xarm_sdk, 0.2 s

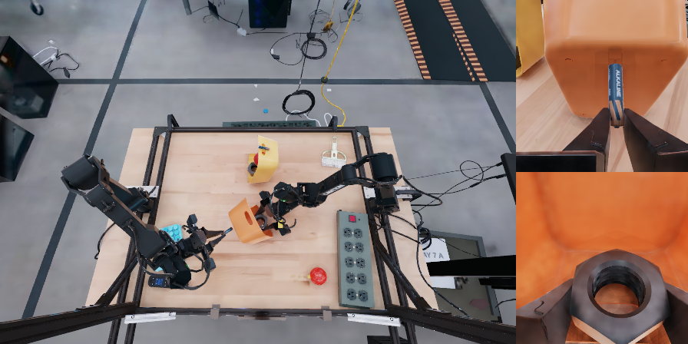R -64 3 24, -39 74 -55, 89 46 -1, 54. L -129 132 136, 41 -79 -45, -89 -46 1, 9. Camera -254 1 924, 41 1 -91, 1 -100 -1
right.set_servo_cartesian([-63.6, 3.2, 24.5, -179.3, -56.9, 116.8])
right.set_gripper_position(580)
left.set_servo_cartesian([-129.3, 131.7, 135.9, 179.4, -63.1, -62.1])
left.set_gripper_position(96)

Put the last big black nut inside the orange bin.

right.set_servo_cartesian([-65.8, 8.0, 24.2, -179.8, -57.5, 117.0])
right.set_gripper_position(137)
left.set_servo_cartesian([-129.5, 131.6, 135.9, 179.1, -63.2, -61.9])
left.set_gripper_position(0)
